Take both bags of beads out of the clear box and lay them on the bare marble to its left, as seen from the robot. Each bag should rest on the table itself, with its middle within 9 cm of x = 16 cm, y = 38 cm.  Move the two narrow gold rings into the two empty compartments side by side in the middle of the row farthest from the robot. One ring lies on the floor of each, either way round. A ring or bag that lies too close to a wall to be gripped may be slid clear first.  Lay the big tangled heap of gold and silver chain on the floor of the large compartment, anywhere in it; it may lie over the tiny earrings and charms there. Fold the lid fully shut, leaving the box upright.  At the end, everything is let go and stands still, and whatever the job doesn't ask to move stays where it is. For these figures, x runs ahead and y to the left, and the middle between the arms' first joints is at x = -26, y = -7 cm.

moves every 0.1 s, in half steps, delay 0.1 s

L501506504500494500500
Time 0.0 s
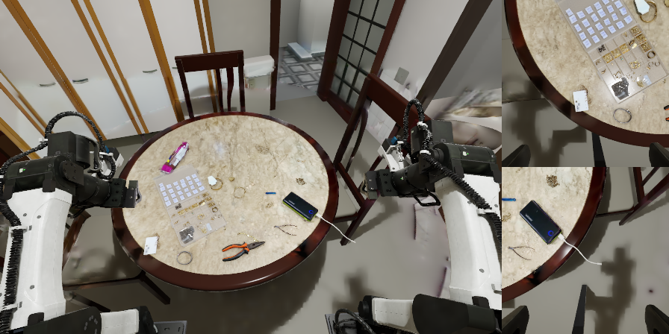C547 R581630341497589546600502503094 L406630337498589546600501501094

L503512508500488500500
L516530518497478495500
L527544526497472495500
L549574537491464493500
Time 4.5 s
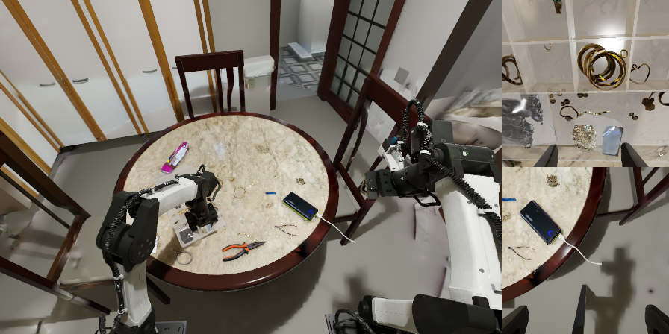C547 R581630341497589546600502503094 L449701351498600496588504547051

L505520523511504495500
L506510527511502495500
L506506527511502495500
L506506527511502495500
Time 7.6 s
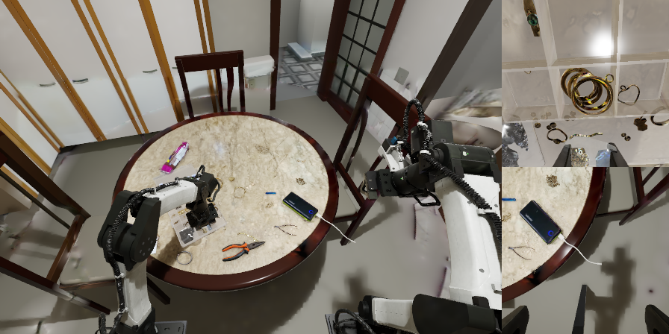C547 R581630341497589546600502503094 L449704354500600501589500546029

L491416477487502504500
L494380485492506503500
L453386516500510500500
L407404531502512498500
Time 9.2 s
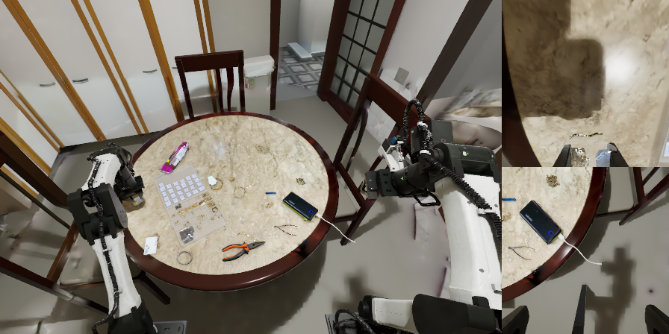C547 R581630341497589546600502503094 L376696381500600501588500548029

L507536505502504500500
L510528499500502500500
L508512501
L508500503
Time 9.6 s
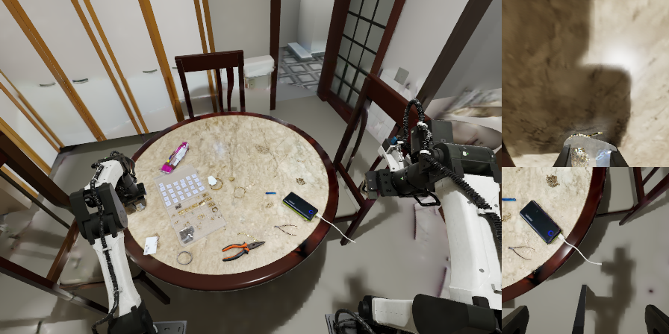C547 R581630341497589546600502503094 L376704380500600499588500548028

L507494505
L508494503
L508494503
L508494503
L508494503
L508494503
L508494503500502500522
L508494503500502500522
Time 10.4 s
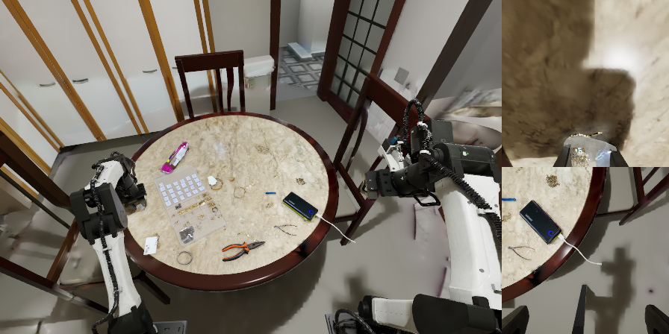C547 R581630341497589546600502503094 L376704380500600499588500548033

L508494503500502500512
L508494503
L508494503
L508496503
L509470493496502499500
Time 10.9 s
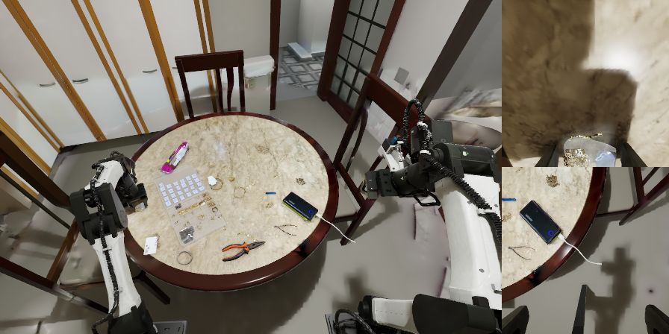C547 R581630341497589546600502503094 L376704380500600499588500548049

L507444483492500497500
L508416483498496500500
L513398482503492505500
L561420456503488505500
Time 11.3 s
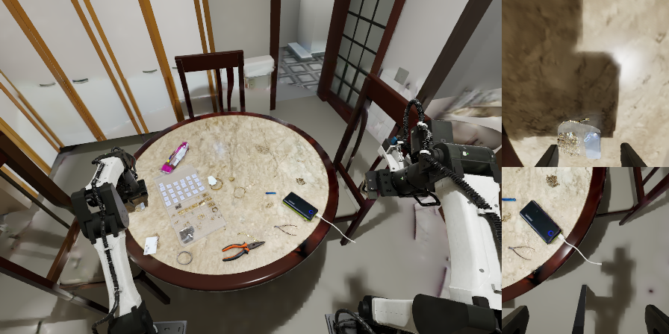C547 R581630341497589546600502503094 L378700381500600499589500546049

L606422440509484509500
L641430421509484509521
L643440430512482514521
L633454430512480514510
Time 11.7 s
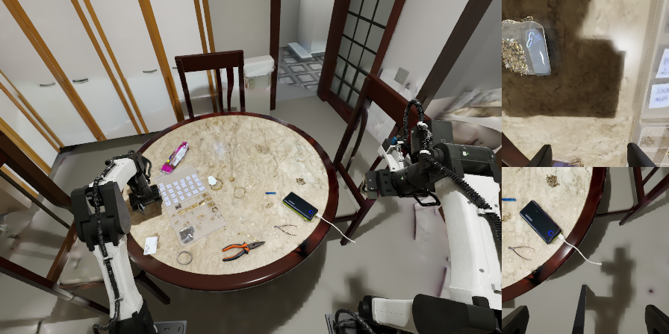C547 R581630341497589546600502503094 L399695368501600493588503547065

L626466423510476514500
L622470427510478514500
L623468433514482512500
L593488455517486510500
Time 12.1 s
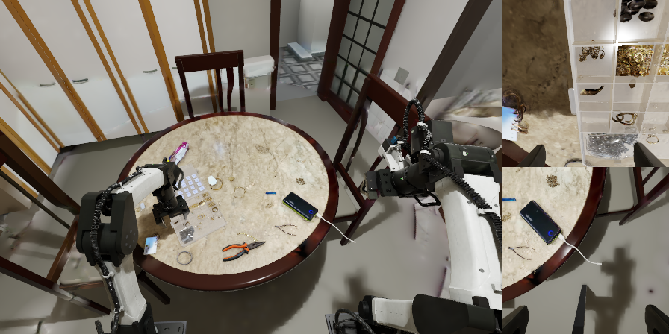C547 R581630341497589546600502503094 L425694353497599491588507547070

L563508471515488506500
L520516489511488506500
L490512497509490505500
L483500506509492505500
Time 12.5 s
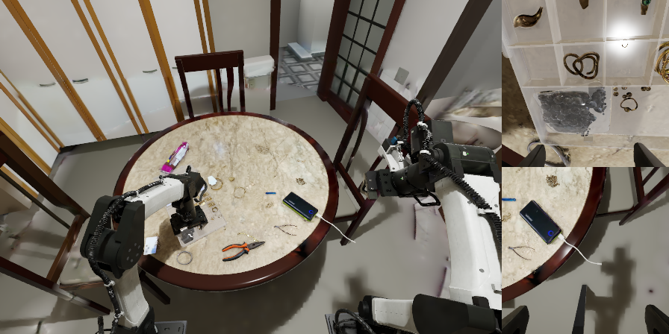C547 R581630341497589546600502503094 L438697346495599491588509546070

L483494506509492505500
L485488508509492505500
L483488504507494505500
L484486502507494507500
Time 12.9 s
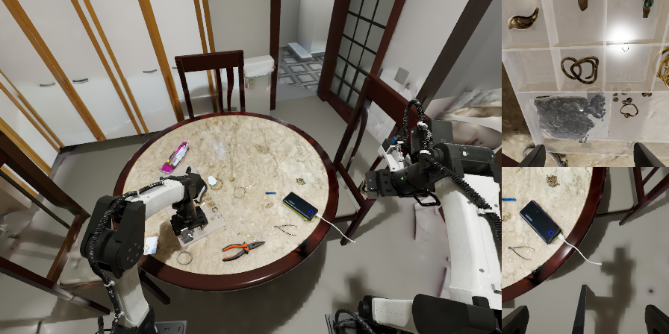C547 R581630341497589546600502503094 L438698346495600492588508547070

L482486501505494507500
L486486502505494505500
L489484505506496503500
L492486503506496501500
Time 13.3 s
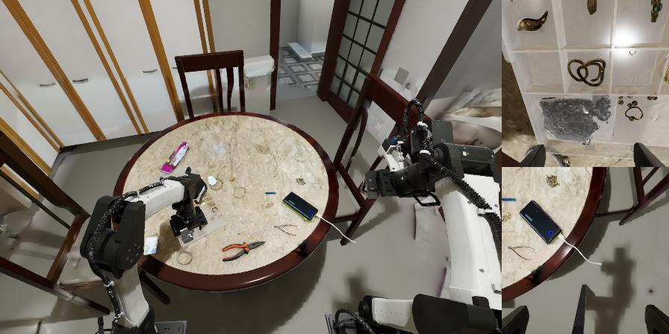C547 R581630341497589546600502503094 L437698346493600493587510548070

L493490503
L496496499
hold
hold
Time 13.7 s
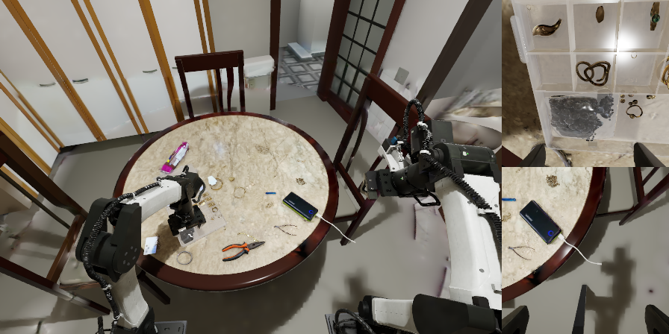C547 R581630341497589546600502503094 L436697346492600495586509550070

hold
L498504502
L495506503
L495512503
L498518502
L502526502
L502530502
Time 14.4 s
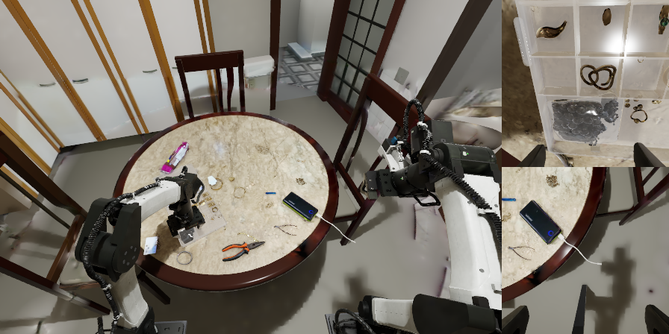C547 R581630341497589546600502503094 L435698346493600495586509551070

L503534505
L502538502
L502532502
L502528502
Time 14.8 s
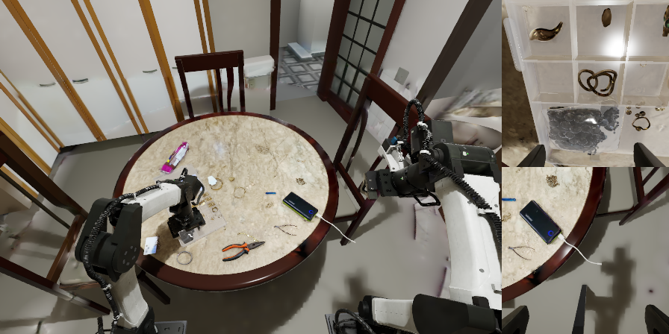C547 R581630341497589546600502503094 L435700347493600497586507551070

L502524500494502501500
L502524498492502501500
L501524496492502501500
L501524496492504501500
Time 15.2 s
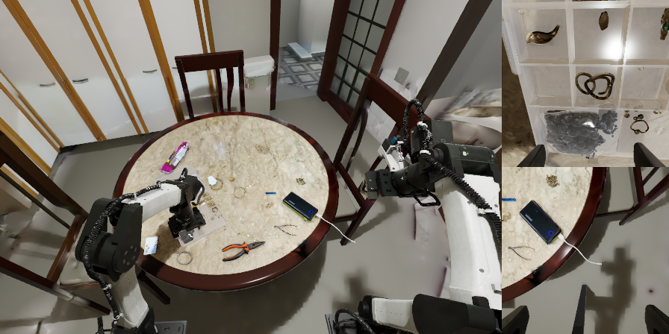C547 R581630341497589546600502503094 L435701347493600498586507551070

L502518500
L502508502
L503502505
L503502505
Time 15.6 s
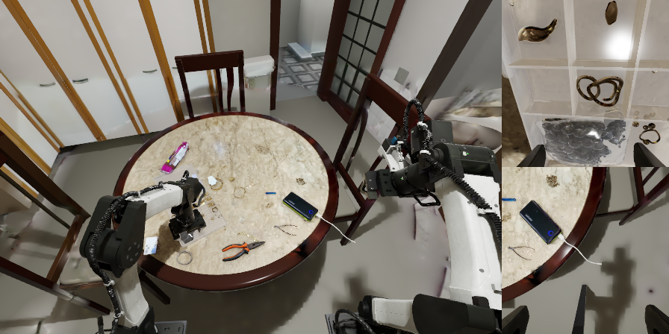C547 R581630341497589546600502503094 L435703346492600495586509550070

L503502505500502500495
L502502502500500500495
L502502500500500500494
L502502500500500500494
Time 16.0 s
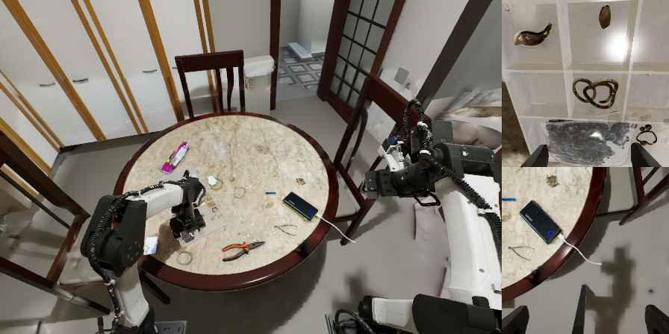C547 R581630341497589546600502503094 L435703347493600495586509549065

L500500498500500500494
L500500498500500500494
L501500496500500500494
L501500496500500500494
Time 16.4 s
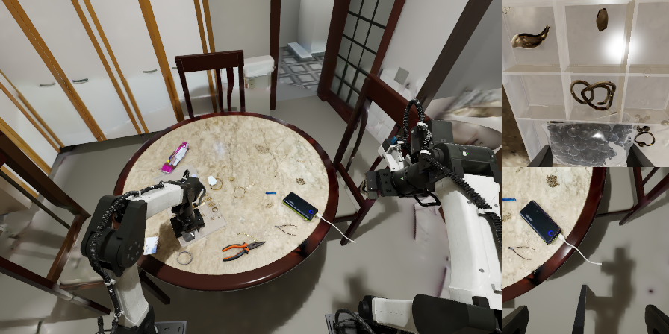C547 R581630341497589546600502503094 L435703347493600495586509549057

L501500496500500500494
L501500496500500500495
L501500496500500500495
L496480485494500501507
L492460473490500503500
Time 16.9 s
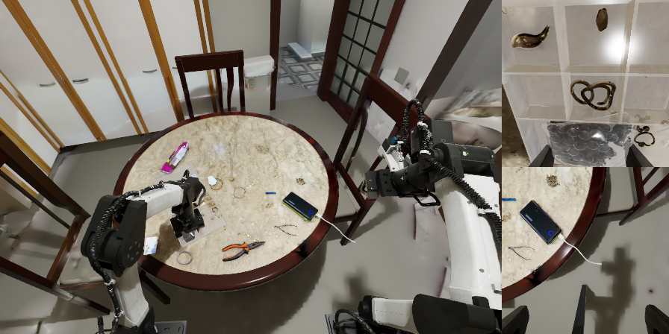C547 R581630341497589546600502503094 L435703347493600495586509549056

L492424473490502503500
L493390477492504503500
L465384507500508500500
L434394523506512499500
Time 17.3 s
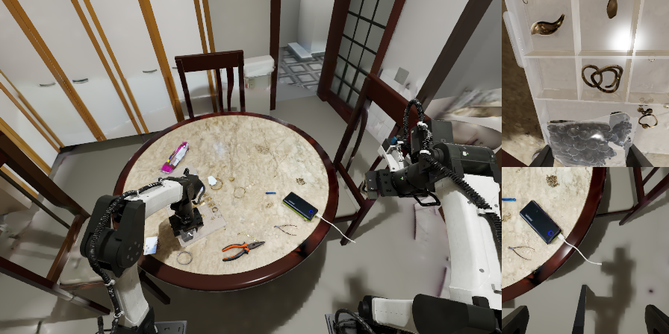C547 R581630341497589546600502503094 L435697346492599492587511548056

L386426532502510500500
L357450536500510500500
L347464541500510502500
L347480541495510503500
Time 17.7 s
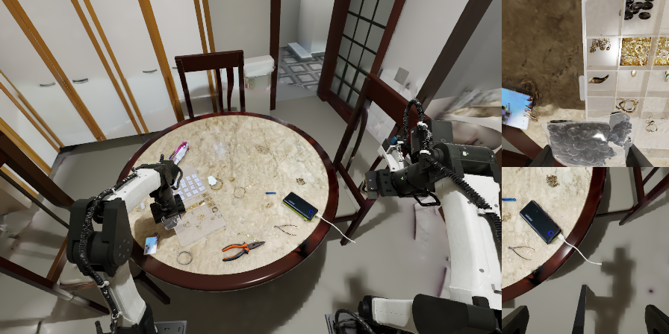C547 R581630341497589546600502503094 L417688354494600497587507549056

L357494542495508503500
L362498549499506504500
L397524540502506502500
L431550529504504503500
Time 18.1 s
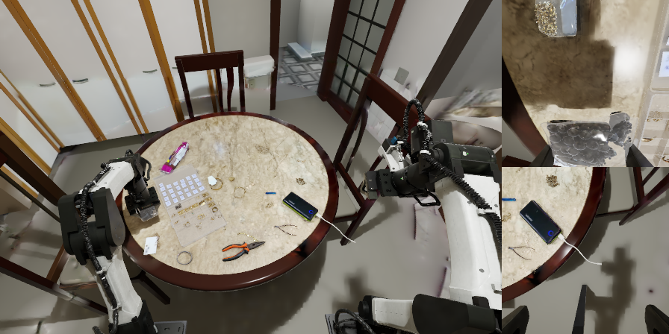C547 R581630341497589546600502503094 L393690363493600497586507551056

L470560512500504502500
L486558510
L496546501500502502500
L498538498498502502500
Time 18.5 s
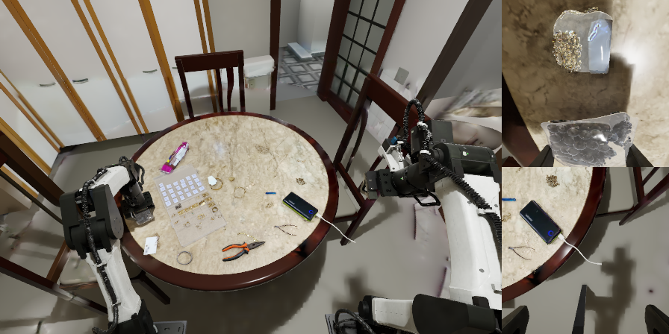C547 R581630341497589546600502503094 L387699364494600495586508551056

L498520500
L496510501
L496502501
L495500503
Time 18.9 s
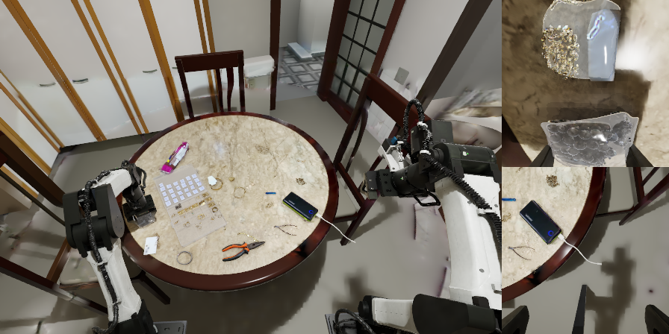C547 R581630341497589546600502503094 L388703363494600494586508551056

hold
hold
L498500502502502502514
L498500500502500500514
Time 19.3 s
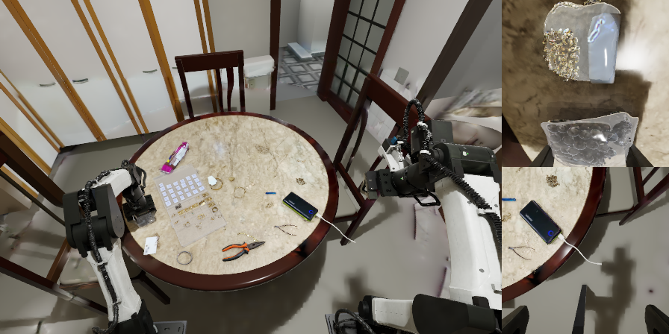C547 R581630341497589546600502503094 L387703363493600494586509550059

L500500500500500500509
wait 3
L503472492496502497500
L507448483492502497500
L525422492497518495500
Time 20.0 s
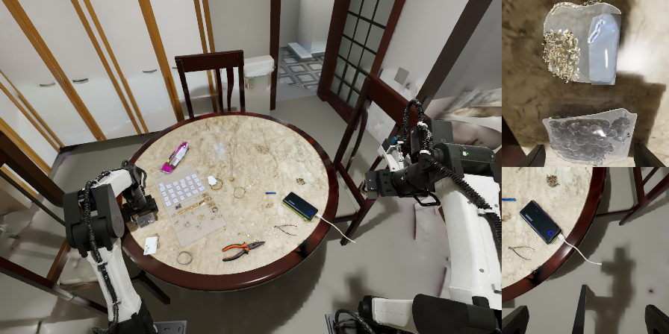C547 R581630341497589546600502503094 L387703363493600494586509550070

L544400502503532496500
L585414510509558495500
L619426517515578492500
L640446510514588490460
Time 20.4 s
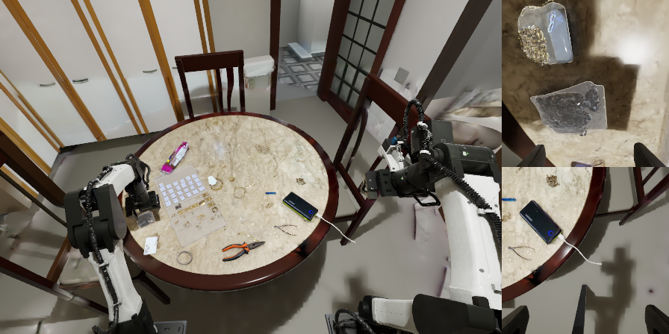C547 R581630341497589546600502503094 L394695365492600496594509533070

L643466500510590489460
L641476502510590485473
L640476508512590484492
L642472510513590482500
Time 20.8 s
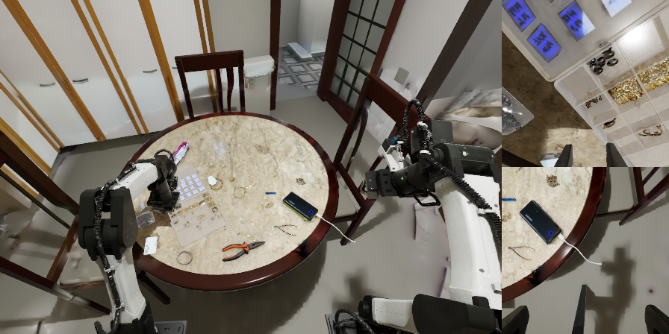C547 R581630341497589546600502503094 L416693364494600499599506487025

L644468511515590482500
L646468511513590482500
L646468513513590480500
L646472523515586480500
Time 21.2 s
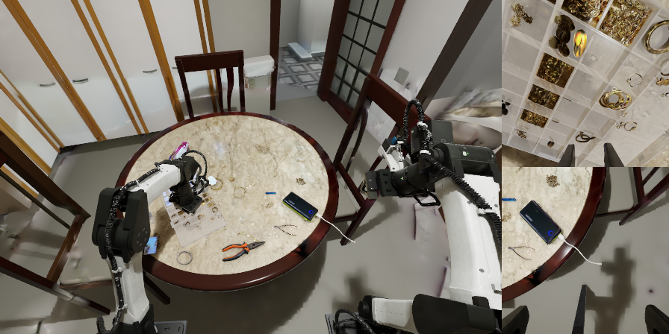C547 R581630341497589546600502503094 L437693364498600501582502443024

L645480529515582478500
L614514524511560481500
L582540518506540485500
L547540509502520488500
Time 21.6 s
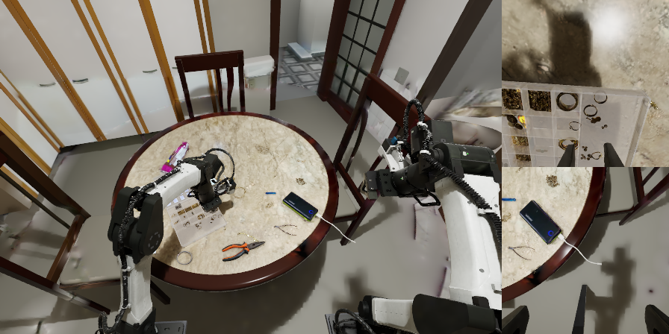C547 R581630341497589546600502503094 L456692367505600506555503416024

L524536501497508490500
L517524496495502489500
L515516496495502489500
L517510496497502490500
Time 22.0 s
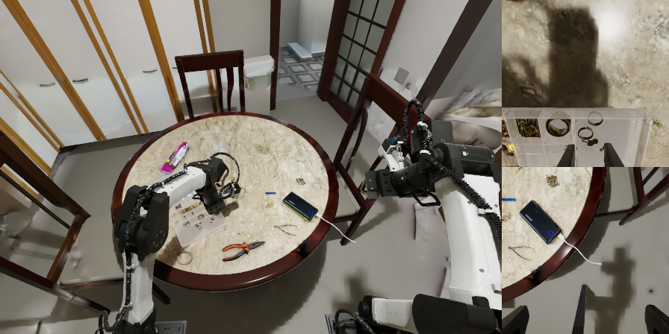C547 R581630341497589546600502503094 L458697367505600506550503414024

L515508496497500490500
L515508494495500491500
L515504494495500491500
L513504496497500492500
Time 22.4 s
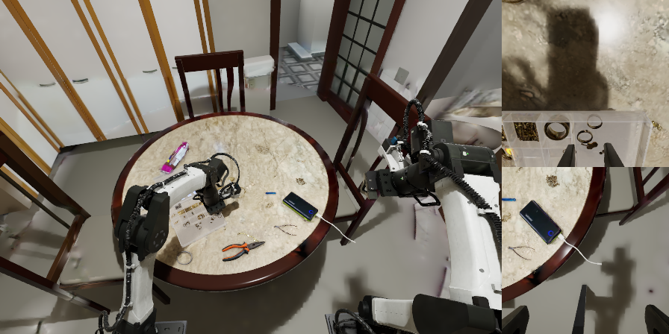C547 R581630341497589546600502503094 L459697367507600506550502413024

L510502497497500493500
L506502499
hold
hold
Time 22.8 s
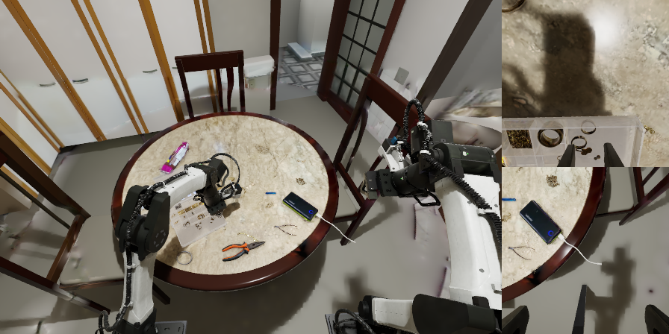C547 R581630341497589546600502503094 L460698367510599505550499413024

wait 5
L499498504
L499498504
hold
hold
L499498504
L499498504
L499498504
L499496504
L500496502
L499504504
L497510504
L498516502
L496520501
L496524497
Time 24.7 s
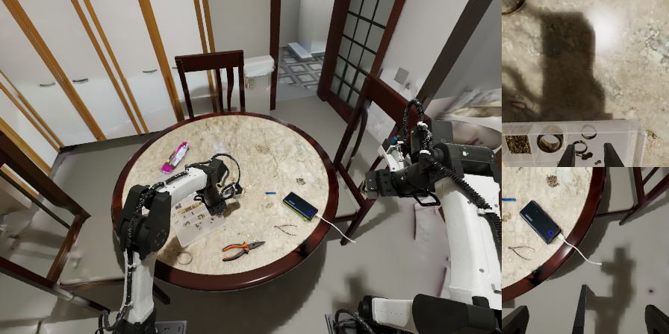C547 R581630341497589546600502503094 L461699367510599505550499413024

L495528495
L493532491
L492536487
L492532485
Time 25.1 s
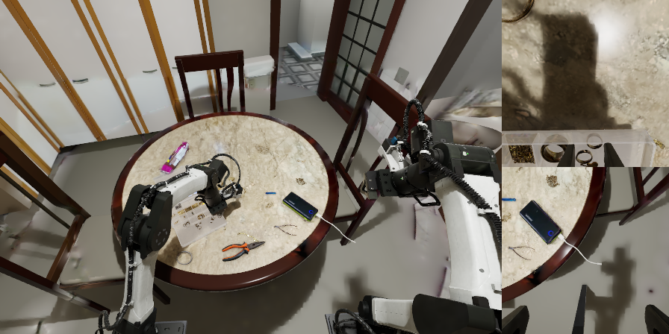C547 R581630341497589546600502503094 L461700369511599506550500413023

L492528485
L492528485
L492528485
L492528485
L492528485
L492530485
L492528485
L494504489500500500500
L495478491504500499500
L495476493
L495476495
L495484493
L495490493502500500500
L495490493
L495488493
L495488493
L495488493
L495488493
L495490491
L495490493
L495490493
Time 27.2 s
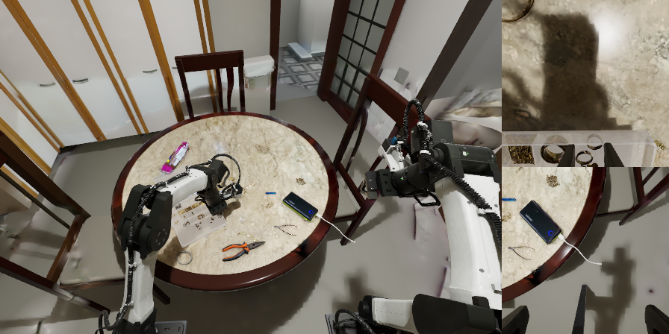C547 R581630341497589546600502503094 L461700369511599507550500413023

L497490495
L498488500
L498490502
L498494502
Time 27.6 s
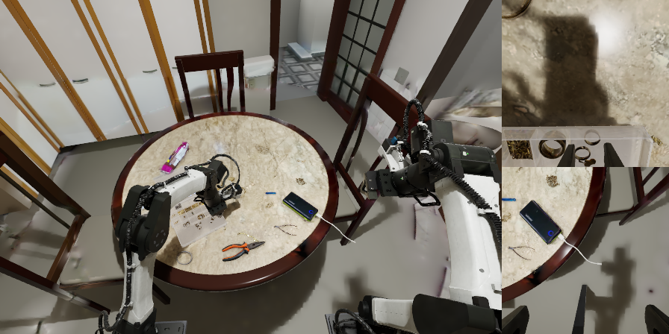C547 R581630341497589546600502503094 L461699368511599507550501413023

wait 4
L499504496
L497506493498500502500
L497504493
L498502498
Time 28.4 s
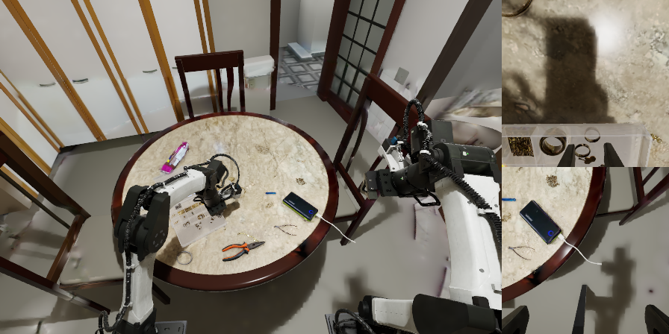C547 R581630341497589546600502503094 L460699368511599507550501413023

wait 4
L498506498
L498512498496500501500
L499516496
L499522494494500501500
L497526493493500503500
L497530493492500503500
L497534492492500503500
L497536492490500503500
L497536492490500503500
L497536492490500503500
L497536492490500503500
L497536492490500503500
L499532492492500503500
L501518496
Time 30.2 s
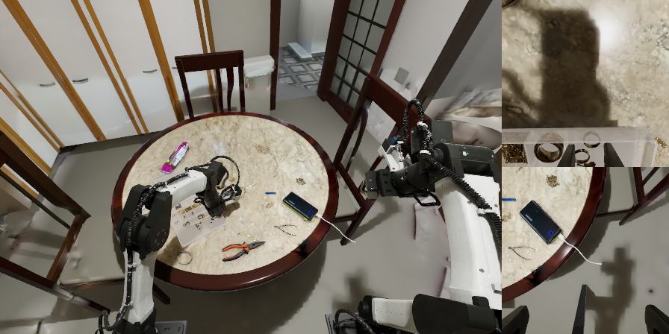C547 R581630341497589546600502503094 L460702367510599505550499413023

L502504498
hold
hold
L502502500
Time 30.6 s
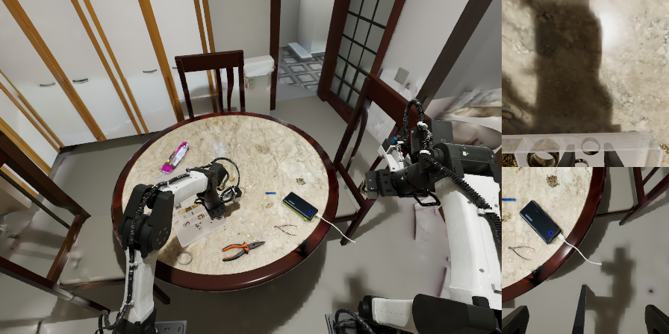C547 R581630341497589546600502503094 L460704367510599504550498414023

L500504500
L500504500500500500487
L500504500500500500487
L500504500500500500493
hold
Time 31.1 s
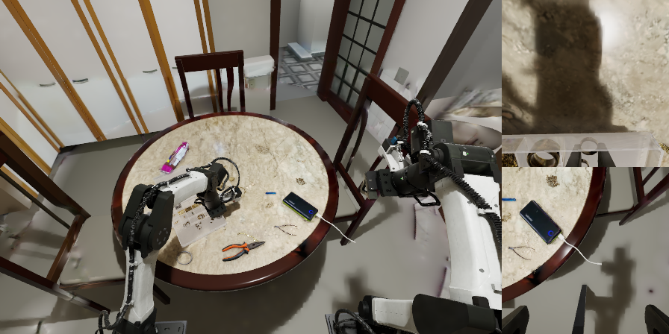C547 R581630341497589546600502503094 L460704367510599504550498414014

hold
hold
L500504500500500500507
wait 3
L495482489494500501500
L493464479489500505500
L493426479489496505500
L494392485493492503500
L483394506498466502500
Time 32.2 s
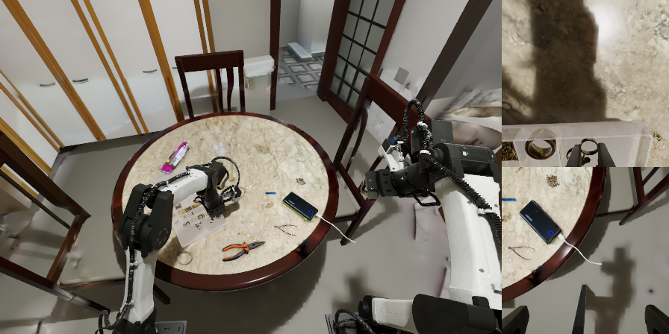C547 R581630341497589546600502503094 L459700366508600500550496414014

L467406516500440502500
L450430521498420502500
L442448526497410504500
L440462524495408505500
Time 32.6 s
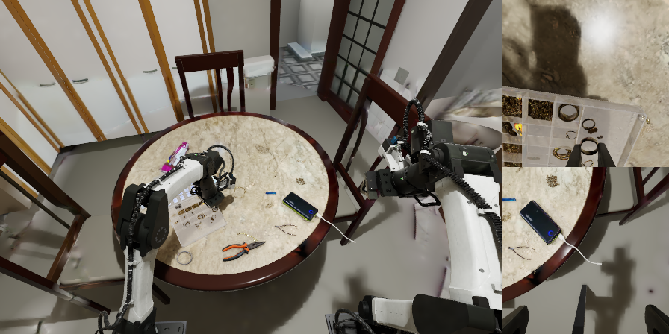C547 R581630341497589546600502503094 L456691370509600502571495429014

L442472522493408505500
L443480520491408507500
L443482520491408507500
L443480520491408507500
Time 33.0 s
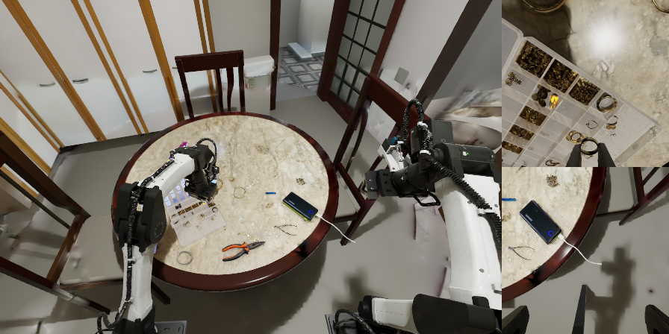C547 R581630341497589546600502503094 L448689375507600502594495466014

L441478520491408507500
L440478522491408507500
L440480522491406507500
L442494526495410507500
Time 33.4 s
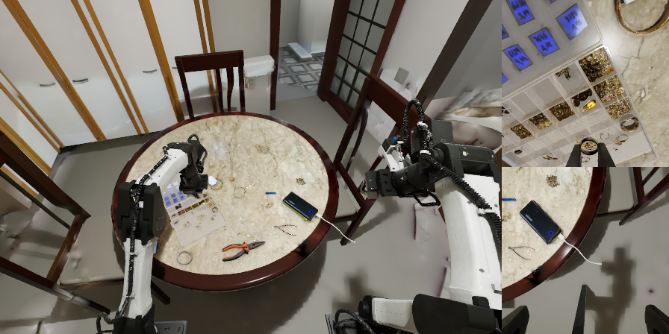C547 R581630341497589546600502503094 L440689381505600502599495510014

L443506530497414508500
L456522524497440506500
L469532518499462506500
L481526503499480506500
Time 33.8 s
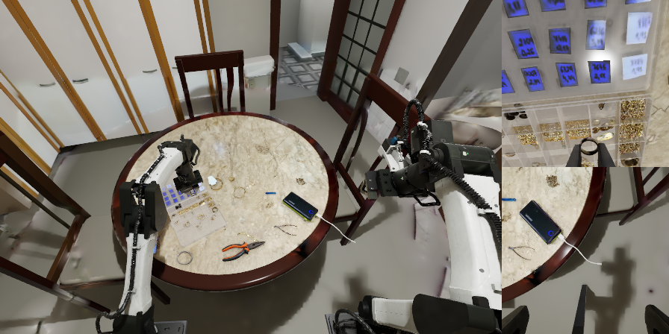C547 R581630341497589546600502503094 L433694386503600500589497545014

L490518499501490506500
L492508499501494506500
L492498503503496505500
L493492507505498505500
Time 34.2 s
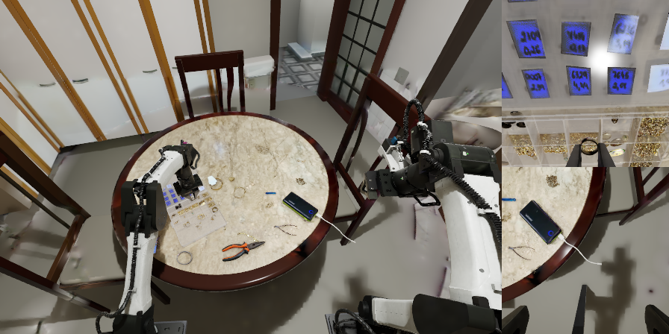C547 R581630341497589546600502503094 L432698385503600497587499549014

L493492507505498505500
L493492507505498505500
L491492505505498505500
L493490505505498505500
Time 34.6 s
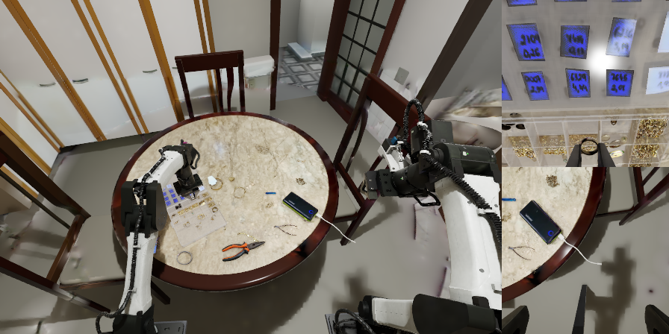C547 R581630341497589546600502503094 L432698385503600498587499549014

L495488503
L497484506
L499484504
L500484502
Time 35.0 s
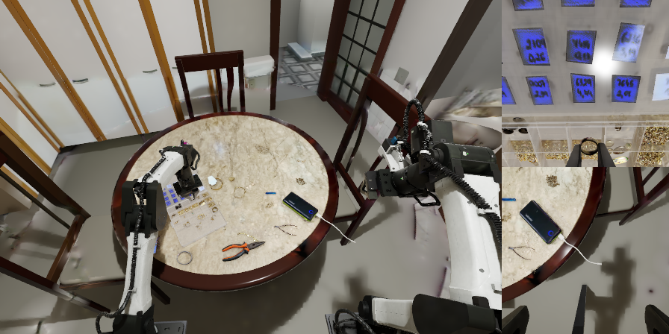C547 R581630341497589546600502503094 L431699385501600498587500550014

L500484502
L502482502
L502482502
L502484502
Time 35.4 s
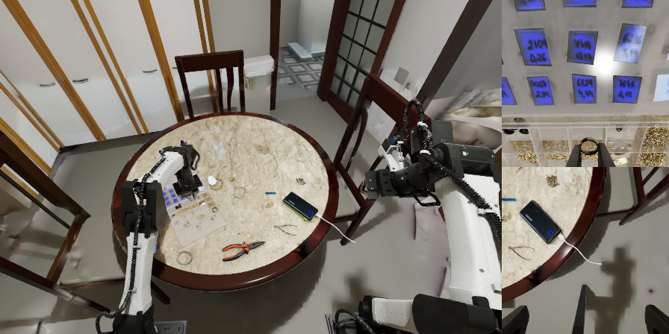C547 R581630341497589546600502503094 L431699385501600498587500550014

L502492502
hold
hold
hold
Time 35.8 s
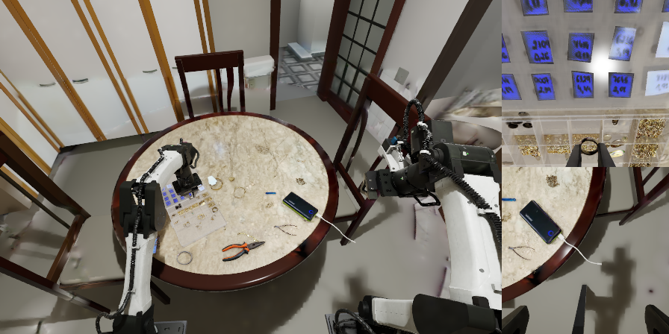C547 R581630341497589546600502503094 L431697386501600500587499550014

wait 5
L500508498
L498514498496500499500
L499520496
L499528494492500501500
L499534494492500501500
L499540492490500501500
L499540492490500501500
L499540492490500501500
L499540492490500501514
L499540492490500501500
L499532494492500501496
L499516496496500501490
